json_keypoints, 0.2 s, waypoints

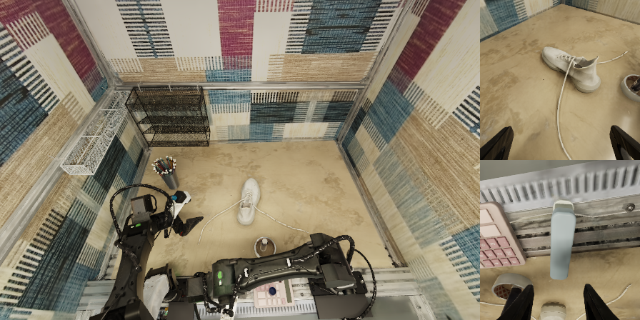R 1 75 104, 17 -3 -98, 14 99 -1, 48. L 235 216 174, 52 -74 -43, -81 -58 2, 92. Camera -116 47 879, 64 -2 -77, -4 -100 -1
{"right": {"points": [-19.1, 78.8, 221.7, -3.5, 41.0, 103.9, 6.1, 108.3, 103.2]}, "left": {"points": [172.6, 305.1, 226.0, 189.0, 183.9, 175.3, 280.3, 249.1, 173.2]}}

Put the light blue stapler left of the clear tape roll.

{"right": {"points": [-19.6, 78.6, 217.6, -3.6, 40.8, 99.8, 6.1, 108.5, 99.3]}, "left": {"points": [172.3, 305.6, 225.9, 188.9, 184.5, 174.7, 280.4, 249.9, 173.2]}}
